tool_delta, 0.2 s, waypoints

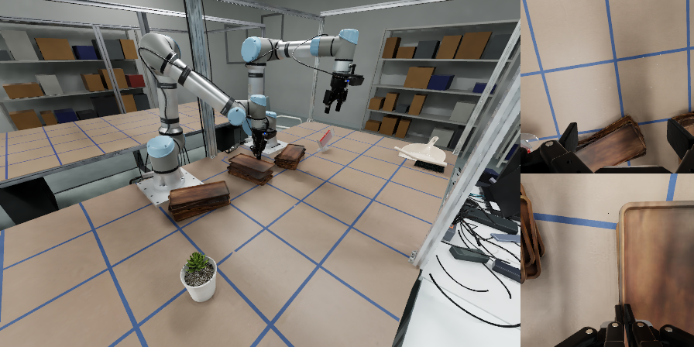R -8 496 1051, 0 100 0, -58 0 -81, 6. L 343 238 1003, -7 100 1, -77 -5 -63, 87. Camera 592, 0 50 87, 100 0 0

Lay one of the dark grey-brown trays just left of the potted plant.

R601518498500499502494
